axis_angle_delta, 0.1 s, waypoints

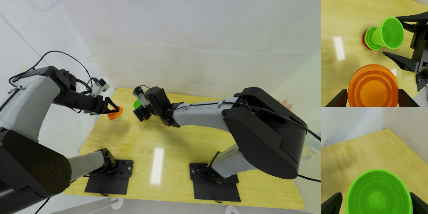R 282 115 108, 49 69 -53, 82 -58 0, 91. L 210 225 173, 25 -52 -81, -20 -85 48, 69. Camera -45 -15 575, 57 5 -82, 5 -100 -3

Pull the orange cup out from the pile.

right position: -1.2 -2.0 1.1; rotation: 0.98 -0.17 0.05 0.5; gripper: 9.2
left position: 0.6 -1.9 1.0; rotation: -0.72 0.63 0.27 1.4; gripper: 6.3
